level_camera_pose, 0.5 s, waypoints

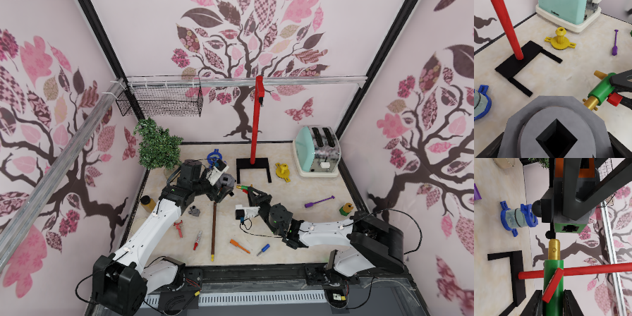R 48 689 402, -52 7 85, 14 -98 16, 17. L -60 659 425, 64 56 52, 62 1 -79, 78. Camera 894, -1 76 65, 100 1 0
R512672351448507585514402516017 L485665356564556552562501421078

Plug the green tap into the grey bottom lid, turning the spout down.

R511669351450504586517402514000 L485666356564557551562500422037
